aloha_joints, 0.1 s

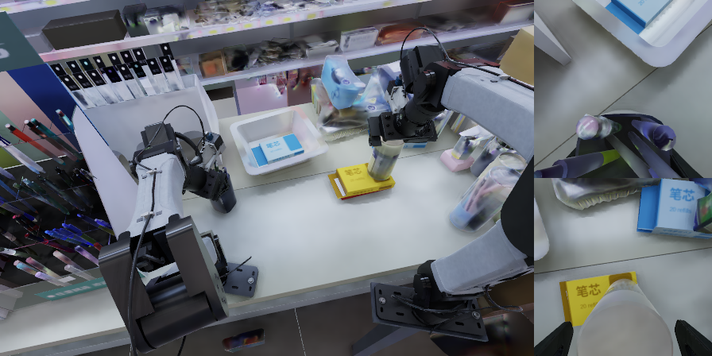R joints 12 85 71 -52 0 0, 340 -158 164, 41 9 -91, 21 -98 0, 92. L joints 31 50 34 -50 25 43, 204 270 105, 53 -17 -83, -31 -95 0, 64. Camera -180 19 630, 61 18 -77, 17 -98 -9
[0.544, 0.874, 0.595, -0.871, 0.439, 0.759, 0.70, 0.212, 1.478, 1.240, -0.907, -0.002, -0.001, 0.99]

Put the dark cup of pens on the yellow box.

[0.544, 0.874, 0.603, -0.880, 0.439, 0.759, 0.53, 0.212, 1.491, 1.245, -0.909, -0.002, -0.001, 1.00]
